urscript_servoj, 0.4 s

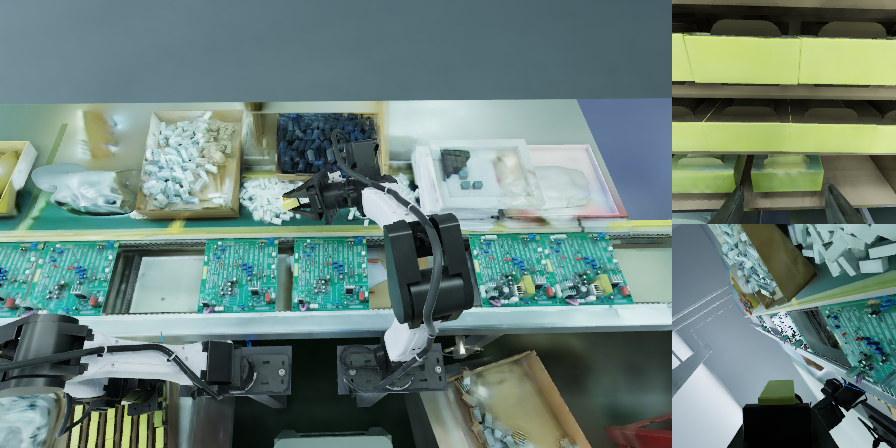R joints 11 95 56 -15 -59 69, 329 53 158, 13 91 -40, -53 -28 -80, 29. L joints 94 131 37 2 2 -5, -13 387 -161, 2 -3 -100, 99 16 2, 49. Camera -118 -26 872, 48 -2 -88, -2 -100 1
servoj([0.1851, 1.6586, 0.9700, -0.2622, -1.0362, 1.2033]) # right
rq_move(173) # right
servoj([1.6346, 2.2816, 0.6415, 0.0336, 0.0278, -0.0899]) # left
rq_move(119) # left

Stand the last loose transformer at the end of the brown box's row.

servoj([-0.0673, 1.4323, 0.6273, -0.1219, -1.3561, 1.6978]) # right
rq_move(255) # right
servoj([1.6311, 1.7484, 0.5954, -0.3781, 0.0112, -0.0868]) # left
rq_move(42) # left
